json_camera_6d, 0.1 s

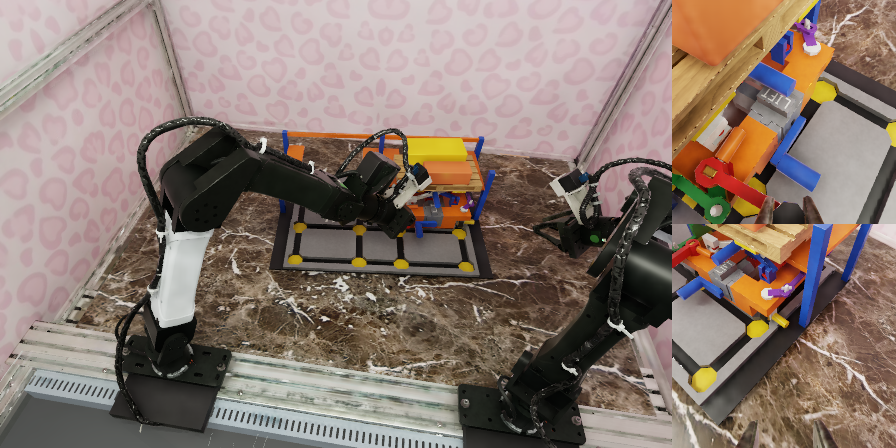R 415 4 822, -50 -9 86, 79 -45 42, 30. L 157 -14 895, 67 15 72, 51 62 -60, 17. Camera 746, 0 -67 -74
{"right": {"position": [0.415, 0.004, 0.822], "rotation": [-0.348, -0.891, -0.292, 0.792, -0.446, 0.418], "gripper": 0.030}, "left": {"position": [0.157, -0.014, 0.895], "rotation": [0.534, -0.775, -0.339, 0.511, 0.615, -0.600], "gripper": 0.017}}

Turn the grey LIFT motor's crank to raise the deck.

{"right": {"position": [0.414, 0.004, 0.822], "rotation": [-0.350, -0.890, -0.294, 0.791, -0.449, 0.416], "gripper": 0.031}, "left": {"position": [0.150, -0.025, 0.907], "rotation": [0.552, -0.760, -0.343, 0.519, 0.636, -0.571], "gripper": 0.012}}
